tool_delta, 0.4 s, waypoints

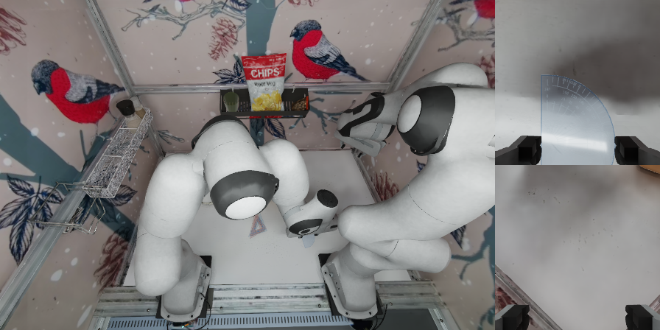R 476 684 675, -1 100 0, -71 -1 71, 73. L 246 842 343, 0 100 0, 99 0 15, 55. Camera 894, -1 76 65, 100 1 0

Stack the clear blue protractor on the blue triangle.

R500500500500500500501 L559364497500500532498
